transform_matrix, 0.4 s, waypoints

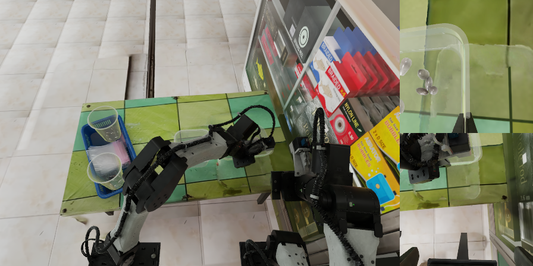R 156 -236 231, 51 0 -86, 3 -100 2, 93. L 317 -179 60, 19 -53 -82, -98 -16 -13, 2. Camera -80 17 825, 54 -2 -84, -1 -100 2
right matrix: 0.861 0.032 0.507 0.156 0.036 -0.999 0.003 -0.236 0.507 0.015 -0.862 0.231; gripper: 0.093
left matrix: 0.062 -0.979 0.192 0.317 -0.832 -0.157 -0.532 -0.179 0.551 -0.127 -0.825 0.060; gripper: 0.002

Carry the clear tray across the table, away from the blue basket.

right matrix: 0.861 0.031 0.508 0.156 0.035 -0.999 0.001 -0.236 0.508 0.016 -0.861 0.231; gripper: 0.094
left matrix: 0.037 -0.961 0.275 0.322 -0.786 -0.198 -0.586 -0.200 0.617 -0.194 -0.762 0.034; gripper: 0.000
